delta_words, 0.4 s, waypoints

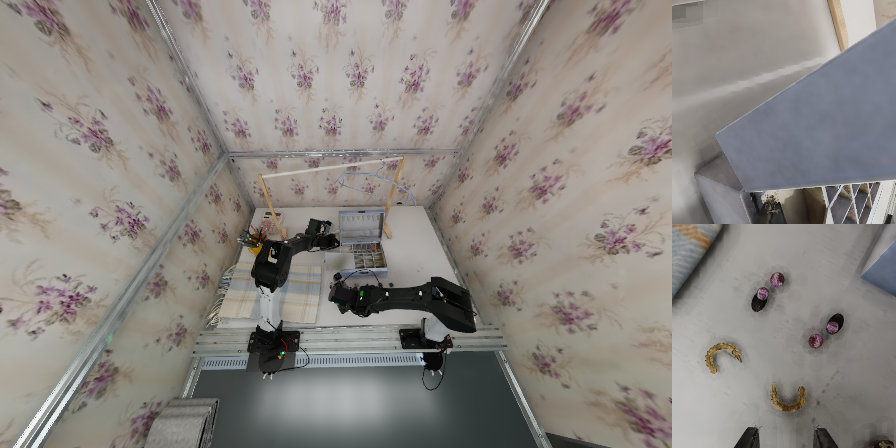R 32 843 281, -24 88 42, 86 0 51, 29. L 18 820 544, 78 58 24, 63 -74 -24, 0. Camera 886, 0 77 64, 100 0 0

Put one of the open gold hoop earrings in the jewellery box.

R left 8 down 18 away 15 tipaway 0 open 9 L left 2 down 11 near 3 tipnear 1 tipleft 2
